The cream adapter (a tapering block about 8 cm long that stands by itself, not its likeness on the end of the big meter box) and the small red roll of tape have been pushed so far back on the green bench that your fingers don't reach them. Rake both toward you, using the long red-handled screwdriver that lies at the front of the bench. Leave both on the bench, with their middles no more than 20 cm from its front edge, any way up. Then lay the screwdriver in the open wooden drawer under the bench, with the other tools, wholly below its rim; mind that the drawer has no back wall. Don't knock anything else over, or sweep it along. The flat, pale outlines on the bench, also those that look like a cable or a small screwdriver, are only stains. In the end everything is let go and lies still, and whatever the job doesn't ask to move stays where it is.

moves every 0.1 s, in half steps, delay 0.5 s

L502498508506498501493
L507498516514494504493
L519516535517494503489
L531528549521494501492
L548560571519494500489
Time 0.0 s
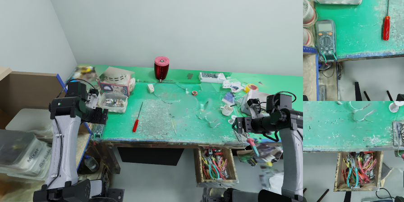C547 R615641339500588547600502497092 L442639348505588548600498492092

L560588590515492498493
L574606594515494498490
L579608600517492496493
L583610598518494497489
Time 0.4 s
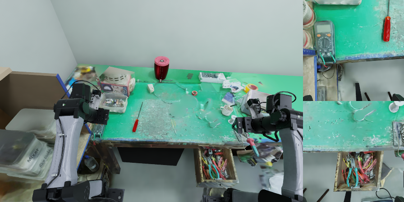C547 R615641339500588547600502497092 L445645351505587548600499491079

L585608594519494495492
L582606585517494496492
L578604579517496496495
L566590564514496497500
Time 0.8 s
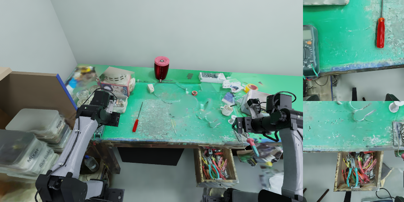C547 R615641339500588547600502497092 L457664360506588547599499488066

L556578551511496497500
L536546536508496498500
L524526526507498497500
L511508516
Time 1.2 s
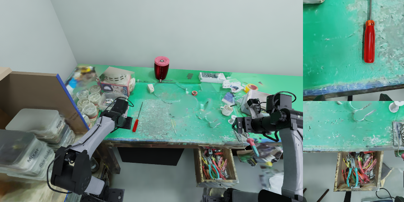C547 R615641339500588547600502497092 L471686370507588547599500486055

L507504511
L505504508
L504506505
L504506505
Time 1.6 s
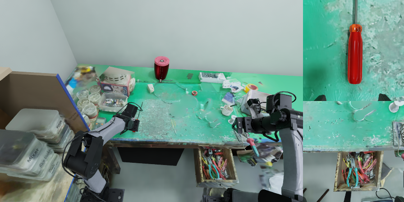C547 R615641339500588547600502497092 L477697374507588547599500485055

L502506504
L503506502
L502504501
hold
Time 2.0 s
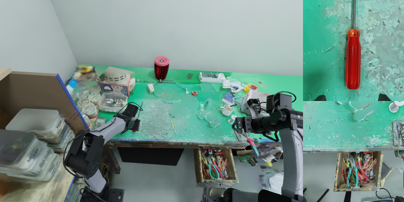C547 R615641339500588547600502497092 L478696375508587549599499485055

L498504499
L497504498
hold
hold
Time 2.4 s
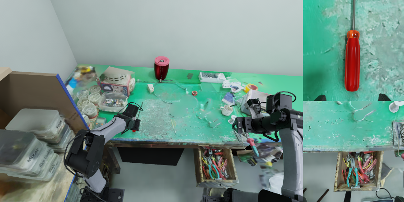C547 R615641339500588547600502497092 L478697376508587549599499486055

hold
hold
L501510503
L501520506
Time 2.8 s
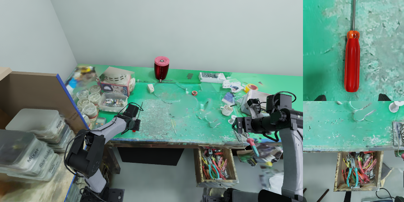C547 R615641339500588547600502497092 L478697376508587549599499486055

L502542513
L501552517
L500544519500502500500
L501536522
L503524523506502499500
L502524520506504499500
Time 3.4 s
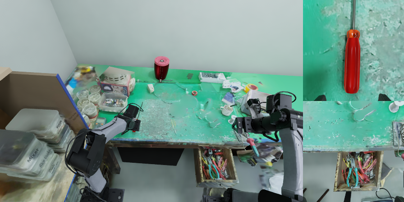C547 R615641339500588547600502497092 L478700376507587548599499486055

L500522516
L499518513
L497512512
L496512510
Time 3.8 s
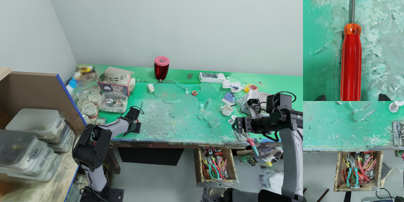C547 R615641339500588547600502497092 L479708378507588547599500486055

L496514510
L496516510
L496514510
L496508507
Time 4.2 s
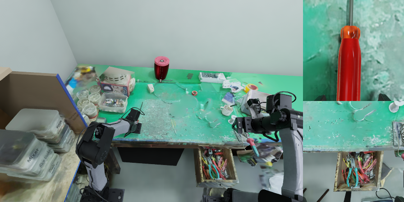C547 R615641339500588547600502497092 L480712379507587548599500486055

L495504504
L495500504
L496500502
L494500501
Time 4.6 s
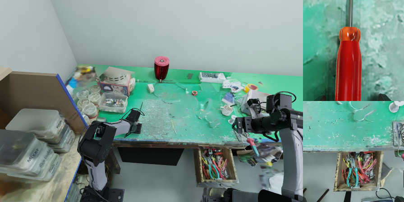C547 R615641339500588547600502497092 L480715380507587548599500486055

L494500501
L496500502
hold
hold
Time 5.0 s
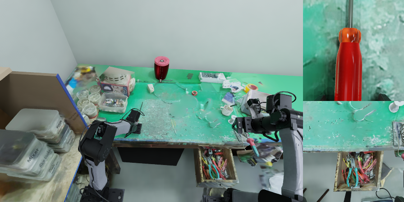C547 R615641339500588547600502497092 L480715380507587549599500486055

hold
hold
L503500499499500497460
L503500499499500497460
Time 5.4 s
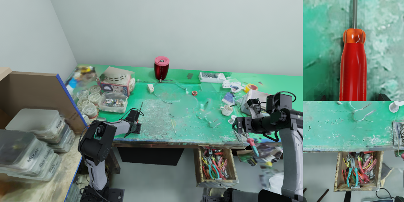C547 R615641339500588547600502497092 L479715380507587549599500485055

L503500499499500497465
L500500500500500500475
L500500500500500500475
L500500500500500500475
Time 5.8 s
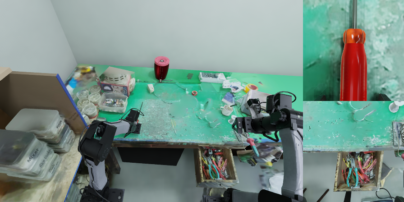C547 R615641339500588547600502497092 L479715381507587549599501485036

L499476497500496500490
L500452496500492500490
L511430490499484502490
L523408486499474502490
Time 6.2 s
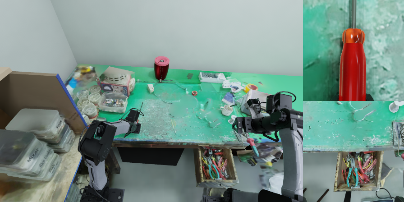C547 R615641339500588547600502497092 L479715380508587549599500484025

L552406487500464504490
L573416488501456506490
L590432487503450507490
L590456483500446507490
L589482477498446511490
L584490474498446511490
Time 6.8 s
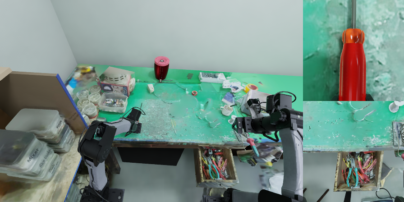C547 R615641339500588547600502497092 L483710379504589545600500491025

L579492478503450511490
L574494482505452510490
L562506487505458510490
L557518488505462510490
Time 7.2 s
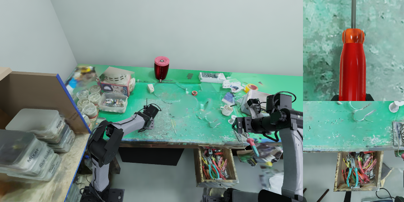C547 R615641339500588547600502497092 L504702378498588547600498508025

L541530490505470510490
L530536493507476511490
L511538493505484510490
L499536497506488509490
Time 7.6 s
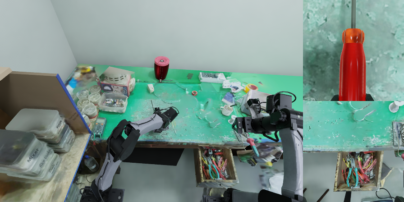C547 R615641339500588547600502497092 L523704377491588546597496525025

L490514501506492509490
L487500502506494509490
L487500502505496510490
L486500501505496510490
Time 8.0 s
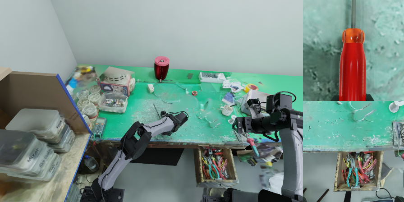C547 R615641339500588547600502497092 L532713376487589544594497534025

L487500502505496510530
L487500502505496510530
L488500500505496508525
L491498499503498507500
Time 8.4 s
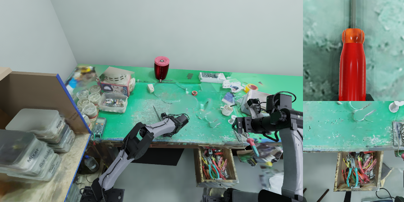C547 R615641339500588547600502497092 L532715376486589544593497536025

L497496498
L498498496
L499498494
L499500494
L498500496
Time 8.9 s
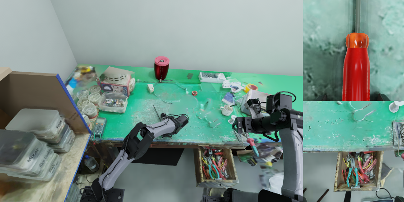C547 R615641339500588547600502497092 L531715377483587546593498537054

L498500496
hold
hold
hold
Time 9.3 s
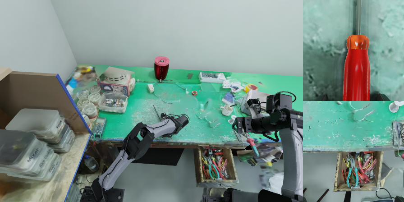C547 R615641339500588547600502497092 L531715376482587547593499537054

hold
hold
R495498504504502498500 L501462498
R491494506509504496500 L499428494502500497500
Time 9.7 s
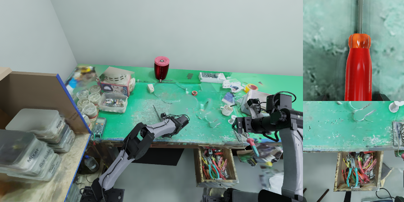C547 R615641339500588547600502497092 L531715376482587546593500537054

R476502516512502496491 L494404491502504497500
R464506525515502495491 L487388487500506496500
R443518535518500497491 L477376491506510490500
R431528547517500499495 L473372498509516485500
R417552559512498500493 L453390492509520485500
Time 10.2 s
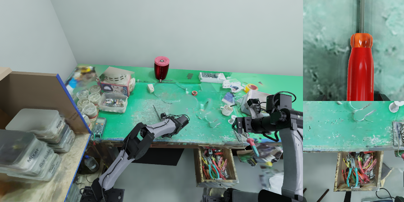C547 R615641340500588547600502497092 L530714376481587546593501537054

R408566570509498501495 L442418491507522485500
R401572570509496501493 L433438491505524489500
R395574572511496502495 L431440493505526489500
R393570568513496501493 L432436489507528488500
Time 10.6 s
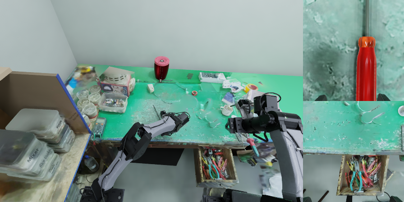C547 R607647343498588548600501501081 L528705374481587545593502536054

R388564568515494502495 L430432488508530486500
R388564565515494502493 L429430485508530486500
R386566564514494504495 L427432486507532488500
R386558564514494504493 L423436481506534490500
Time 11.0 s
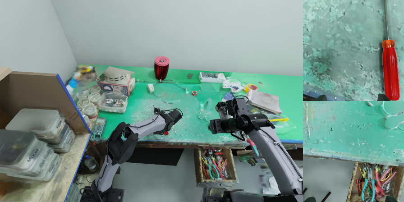C547 R587661350494589546599501511071 L514695369484587546596503527054

R384550567516492505495 L417440475505536491500
R389548563516492505500 L410442466502538492500
R390542561516492505500 L406442461502540492500
R394534562516492505500 L413446463502536492500
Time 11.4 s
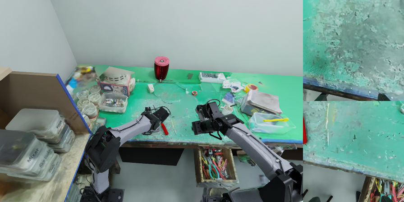C547 R568674357490588546598501520062 L499688365489588546599503517054

R398532559515492507500 L418452461503534495500
R413526550513494506500 L445468478503524495500
R426524541511496505500 L466484494505516496500
R450514528508498502500 L491494499503514495500
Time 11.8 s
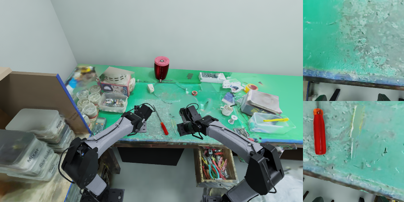C547 R551688363487588545596500528057 L481680361496588547600502506054

R469508521506500501500 L501496498504512493500
R483500516 L507494497504510493500
R488492516506502501500 L507494497505508491500
R488490516506502501500 L507494497505506491500
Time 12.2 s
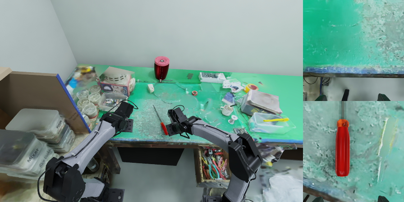C547 R538697368483588545594501534057 L468674358498588548600503500054

R488490516506502501500 L507494497505506491500
R489490514506502501500 L506488501507506493500
R489492514506502501500 L506484506509504494500
R491494511 L506486509508502495500
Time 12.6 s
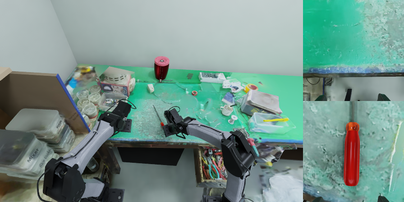C547 R535699369483588544594500535057 L467674358499588547600503497054

R493496507 L506492509507500497500
R497498505 L503498507
R498498503 L501500506
hold
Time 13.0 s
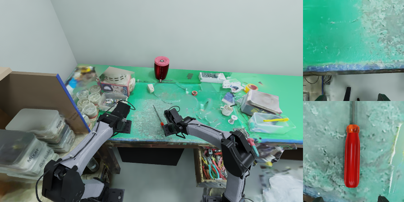C547 R535699369483587545594500535057 L468674357502588547600501495054

hold
hold
hold
hold
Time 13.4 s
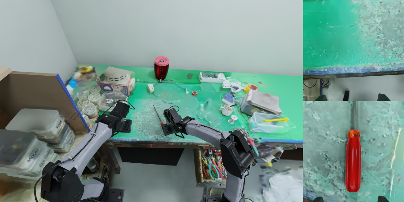C547 R534698371483586547594500535057 L468674358503587549600500494054

R499510502
R500520504
R497542512
R496558514
R500556512
R504552509500500500500
R506546506
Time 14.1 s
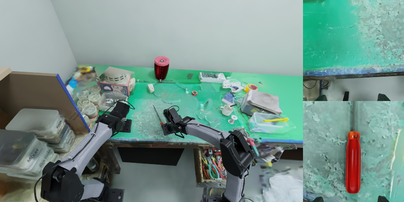C547 R534699371482586547594500535057 L468673358503587549600500494054

R510546504
R512548500
R513544498
R514536497
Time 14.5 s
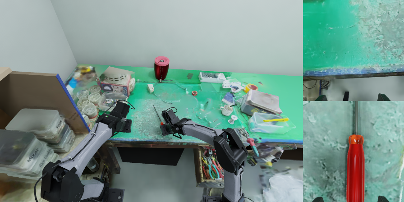C547 R532705373482586548594500534057 L468673358503587549600500494054

R515534495
R515536495
R514540492
R517540492
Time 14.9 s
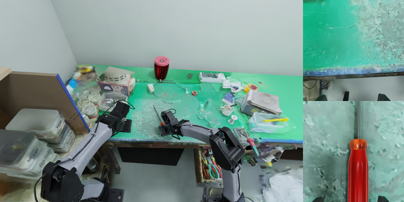C547 R531709375481585549594501534057 L468673358503587549600500494054

R518534490
R518526490
R518522490
R518522490
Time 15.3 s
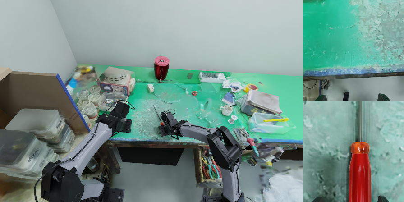C547 R530711376481584550594501534057 L468673358503587549600499494054

R516520489
R510512495
R504506498
R501502498
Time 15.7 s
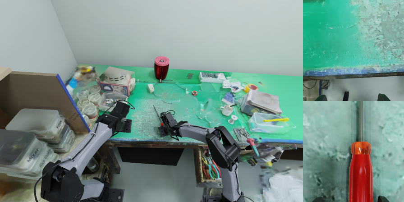C547 R530713376481585550594501534057 L468673358503587549600499494054

hold
hold
hold
hold
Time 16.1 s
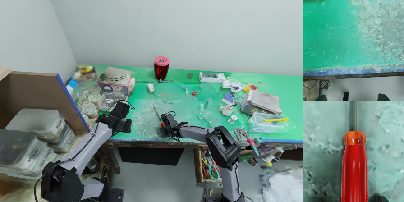C547 R532715375483586548594500534057 L468673358503587549600499494054

R499502497500500500460
R499502497500500500460
R499472502503500502463
R494444506507498504476
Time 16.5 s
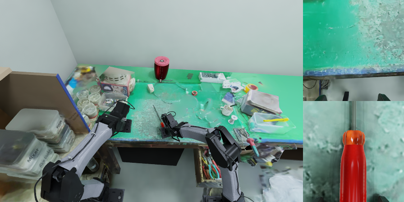C547 R532716375483586548594500534057 L468673358503587549600499494054

R493426519514494499476
R489406533521488496476
R479392565534482495490
R471378593545478492490
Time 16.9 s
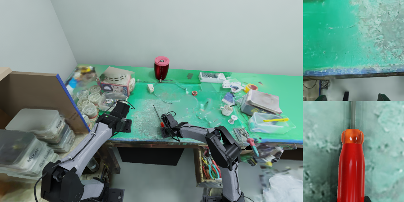C547 R532716375483586548594499534025 L468673358503587549600499494054

R468364617558476489490
R469362631568474485490
R473370636572476478490
R477378634572478474490
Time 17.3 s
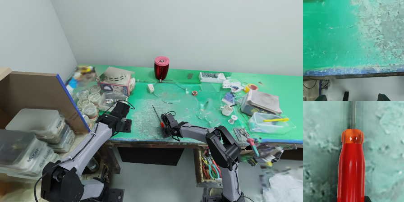C547 R531713377482585549592496540026 L468673358503587549600499494054

R484378629573482469490
R489372625574484468490
R496368622573490465490
R501368620574494463490
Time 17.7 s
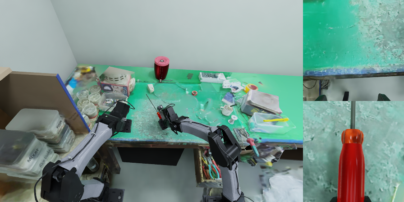C547 R527699392477572565584481550026 L468673358503587549600499494054

R510374614572498460490
R517380606570500458490
R527386598568506457490
R531386594568510455490
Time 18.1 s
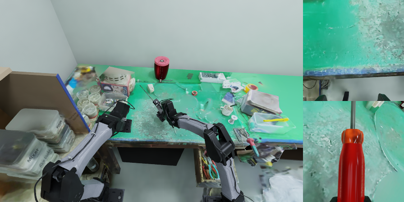C547 R525690408478556580572454552025 L468673358503587549600499494054

R537392586566514454490
R541394579564516453490
R550402568560522452490
R556408562557524453490
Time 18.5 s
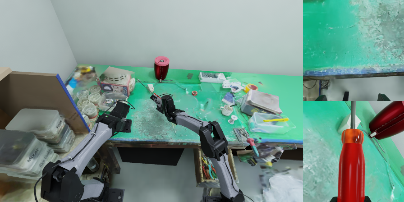C547 R526683424484537591555427540025 L468673358503587549600499494054

R562414552554528451490
R566422545551532451490
R571432537548536452490
R574440529545538453490
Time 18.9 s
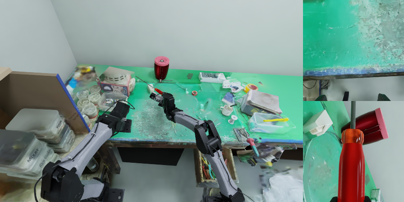C547 R531680436493519598533408520025 L468673358503587549600499494054

R576450518540538454490
R578458510536540456490
R569460502531536465490
R559458499527532475490
